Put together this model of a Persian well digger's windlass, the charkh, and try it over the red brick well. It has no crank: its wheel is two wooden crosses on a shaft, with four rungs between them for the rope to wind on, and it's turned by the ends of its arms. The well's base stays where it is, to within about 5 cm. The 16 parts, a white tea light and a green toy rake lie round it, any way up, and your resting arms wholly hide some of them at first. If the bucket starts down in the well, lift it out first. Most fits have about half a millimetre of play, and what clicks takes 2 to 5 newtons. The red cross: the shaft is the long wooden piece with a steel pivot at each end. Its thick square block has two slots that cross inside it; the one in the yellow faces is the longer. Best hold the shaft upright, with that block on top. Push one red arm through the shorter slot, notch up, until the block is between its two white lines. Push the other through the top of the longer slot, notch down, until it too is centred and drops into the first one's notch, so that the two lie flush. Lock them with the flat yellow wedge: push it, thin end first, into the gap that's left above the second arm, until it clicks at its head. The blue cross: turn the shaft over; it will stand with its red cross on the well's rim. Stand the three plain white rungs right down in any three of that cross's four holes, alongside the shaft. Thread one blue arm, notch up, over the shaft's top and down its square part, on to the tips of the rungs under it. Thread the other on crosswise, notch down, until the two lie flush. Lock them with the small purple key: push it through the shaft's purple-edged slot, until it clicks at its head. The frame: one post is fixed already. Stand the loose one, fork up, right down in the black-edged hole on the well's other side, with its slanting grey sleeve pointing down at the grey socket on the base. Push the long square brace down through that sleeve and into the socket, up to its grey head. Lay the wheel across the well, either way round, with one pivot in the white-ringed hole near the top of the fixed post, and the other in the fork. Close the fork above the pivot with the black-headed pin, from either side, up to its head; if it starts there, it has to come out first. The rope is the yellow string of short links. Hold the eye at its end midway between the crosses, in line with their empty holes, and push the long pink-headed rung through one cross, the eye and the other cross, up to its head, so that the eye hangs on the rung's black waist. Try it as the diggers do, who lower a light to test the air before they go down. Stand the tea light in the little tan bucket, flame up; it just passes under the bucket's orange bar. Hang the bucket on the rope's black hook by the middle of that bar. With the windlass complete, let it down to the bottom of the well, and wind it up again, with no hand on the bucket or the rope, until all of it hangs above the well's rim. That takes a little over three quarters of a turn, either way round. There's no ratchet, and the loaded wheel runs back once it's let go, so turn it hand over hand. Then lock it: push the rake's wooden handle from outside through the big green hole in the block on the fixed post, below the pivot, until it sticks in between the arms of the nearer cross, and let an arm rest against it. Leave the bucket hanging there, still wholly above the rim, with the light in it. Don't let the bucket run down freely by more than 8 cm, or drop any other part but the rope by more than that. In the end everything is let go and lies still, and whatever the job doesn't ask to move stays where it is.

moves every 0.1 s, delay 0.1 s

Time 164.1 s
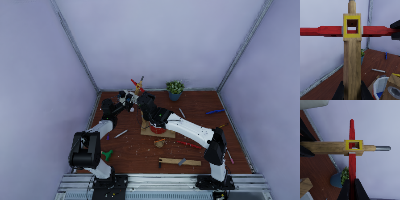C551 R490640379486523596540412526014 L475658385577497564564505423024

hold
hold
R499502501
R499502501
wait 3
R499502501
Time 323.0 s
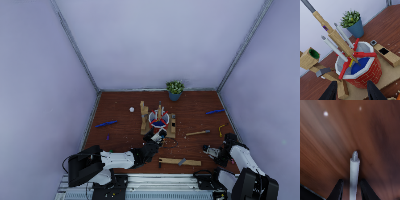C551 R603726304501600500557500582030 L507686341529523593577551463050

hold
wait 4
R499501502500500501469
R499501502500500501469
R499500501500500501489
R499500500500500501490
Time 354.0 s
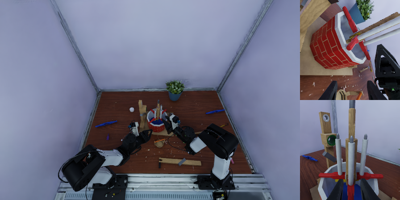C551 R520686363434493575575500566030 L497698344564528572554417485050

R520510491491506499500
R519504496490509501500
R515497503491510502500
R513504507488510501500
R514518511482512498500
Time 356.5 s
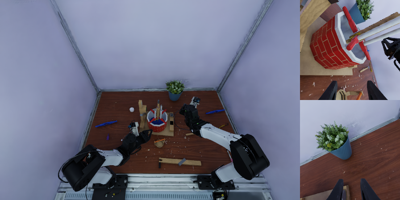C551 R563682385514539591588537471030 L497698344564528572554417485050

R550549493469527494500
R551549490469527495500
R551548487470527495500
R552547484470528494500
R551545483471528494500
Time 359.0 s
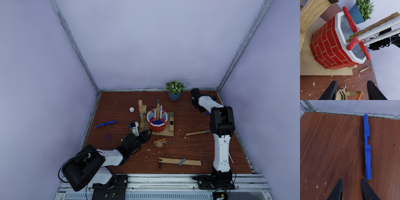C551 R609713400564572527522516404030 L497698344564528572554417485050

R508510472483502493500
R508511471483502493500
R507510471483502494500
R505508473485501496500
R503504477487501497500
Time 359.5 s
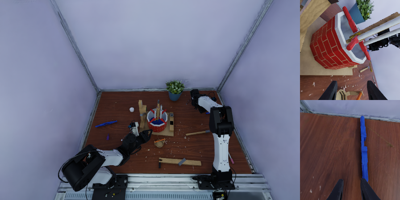C551 R611715399567570523521511403030 L497698344564528572554417485050

R502503481489500499500
R501503484490500499500
R500503486492500500500
R500503490494500500500
R500502494496500500500
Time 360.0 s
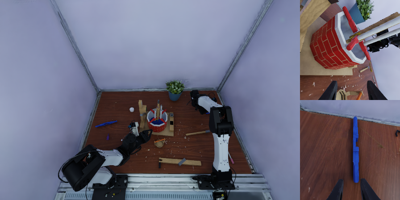C551 R611715395569570517521503402030 L497698344564528572554417485050

R500501497
hold
hold
hold
hold
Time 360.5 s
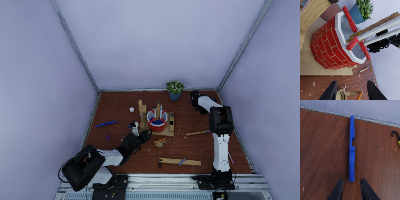C551 R612715393569571515521500402030 L497698344564528572554417485050

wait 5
R503507503502500501500
R506512504
R508514504502500501500
R509517501
R508517499
R506516499
R504512498
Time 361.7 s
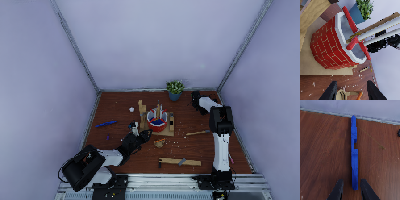C551 R614718395569570516519504402030 L497698344564528572554417485050

R503512497
R504513496
R505514496497499501500
R505513496497500501500
R503511496497500501500
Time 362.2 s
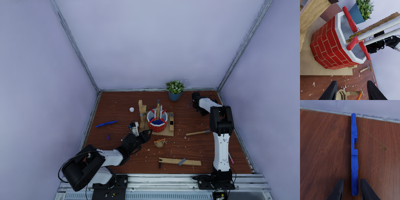C551 R615721395569570516519504402030 L497698344564528572554417485050

R501508497
R501505498
R500504498
R500504498
R500504498
R501504498
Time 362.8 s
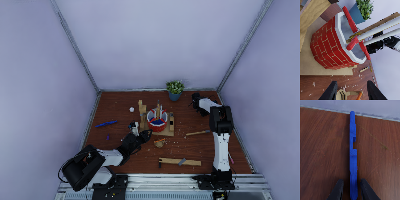C551 R616722394569571515519502402030 L497698344564528572554417485050

R501503498
R500503498
R499502499
hold
hold
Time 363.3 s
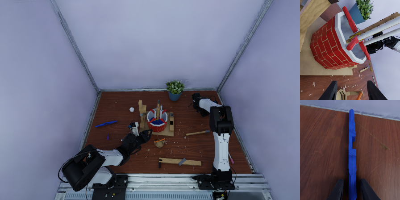C551 R616723394569571514519502402030 L497698344564528572554417485050

hold
hold
R500500500500499500469
R500500500500499500469
R500499500500500500489
R499499500500500500490
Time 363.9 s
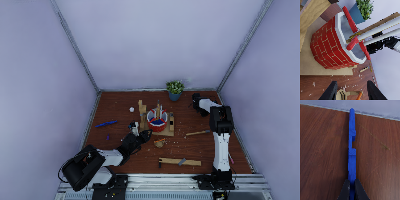C551 R616724394569571515520501402011 L497698344564528572554417485050

R499499500500500500490
R499499500500500500490
R500490499
R500480499500501501490
R500472500
R499465502
R500467504503501500490
R501472503504501500490
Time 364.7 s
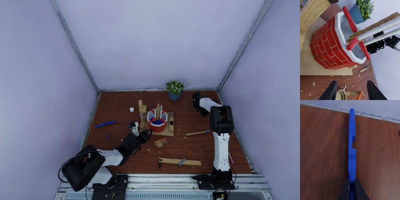C551 R616721394568572513520499402011 L497698344564528572554417485050

R501476502504501500490
R501477503505501500490
R501477504505501499490
R501477504506501499490
R501479504505501499490
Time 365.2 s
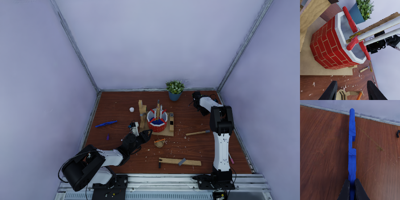C551 R616719393568572512520498402011 L497698344564528572554417485050

R501485504504501499490
R501493502
hold
R501502499
R501502499
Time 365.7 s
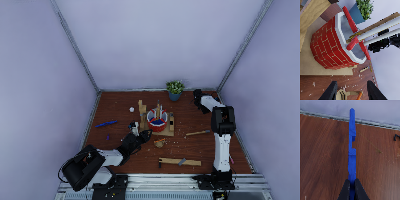C551 R616714395568572515519503402011 L497698344564528572554417485050

R501502500
R501502500
R501502500
R501502500
R500502500
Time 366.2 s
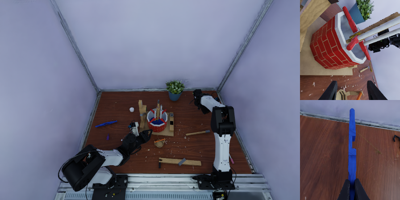C551 R616714395568571515519503402011 L497698344564528572554417485050

R500503500
R500503500
R497490500499498499490
R493477500499496497490
R486461500497490493490
R479447500496485490490
R472438500495481487490
R470437500495479485490
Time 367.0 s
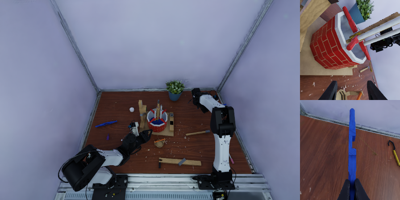C551 R612706394571568518527498404011 L497698344564528572554417485050

R471443498493479483490
R472450496492479482490
R472456494491479481490
R472459492490479481490
R471461493491479481490
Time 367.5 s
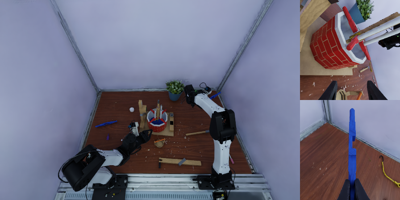C551 R599687394576555534550484415011 L497698344564528572554417485050

R470461494492479482490
R469463493493480482490
R468463493494480481490
R467465492494480481490
R466467492494480481490
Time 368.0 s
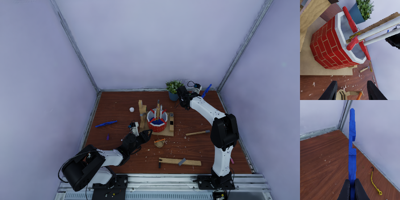C551 R586674391576543550565462434011 L497698344564528572554417485050

R465467491494481481490
R465468490495481481490
R465470489495481481490
R465471488495482481490
R464472488496482482490
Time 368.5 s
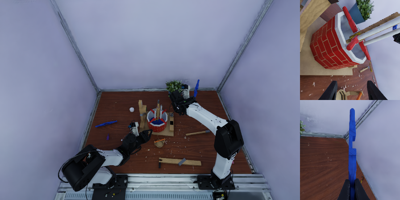C551 R571665386569531565567440457011 L497698344564528572554417485050

R464473487496482482490
R464476485495482482490
R464475484496482482490
R464476484497482482490
R465477483497482482490
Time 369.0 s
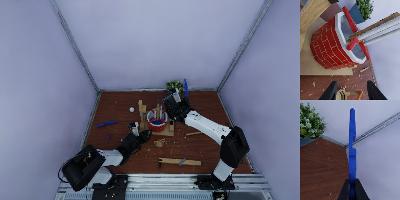C551 R556657380558522578558421479011 L497698344564528572554417485050

R465477484497482482490
R465477484498481482490
R466477483499481482490
R466477483499480483490
R466476484500480483490
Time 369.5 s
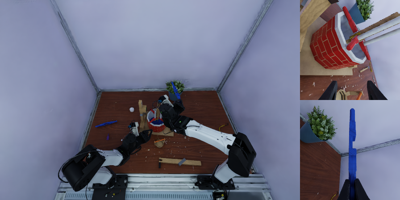C551 R543652372544514589538408496011 L497698344564528572554417485050

R465475484501479484490
R464477484502478483490
R464478486503478484490
R472481490504483489490
R475480493505484492490
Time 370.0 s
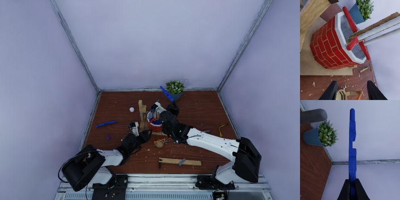C551 R532647365527508596514401505011 L497698344564528572554417485050

R477481493506485494490
R478481492506485495490
R480482493506486497490
R484487495505488499490
R487492496505490500490
